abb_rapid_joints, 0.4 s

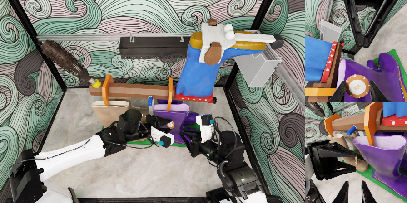R joints 16 31 43 -30 -26 15, 206 -169 299, 71 65 -26, 55 -75 -38, 21. L joints -56 87 66 5 12 67, 253 -113 283, 38 -89 -27, -51 5 -86, 38. Camera -127 -56 888, 64 1 -77, 0 -100 -1
T_ROB_R: MoveAbsJ [15.9,31.4,43.4,-29.6,-25.6,15.1], vmax, fine, tool0;
T_ROB_R: g_MoveTo 20.9;
T_ROB_L: MoveAbsJ [-55.6,86.7,65.8,4.8,12.0,67.3], vmax, fine, tool0;
T_ROB_L: g_MoveTo 38.2;

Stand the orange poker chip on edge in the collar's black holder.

T_ROB_R: MoveAbsJ [14.5,33.8,42.6,-26.6,-28.1,15.1], vmax, fine, tool0;
T_ROB_R: g_MoveTo 20.4;
T_ROB_L: g_MoveTo 35.5;
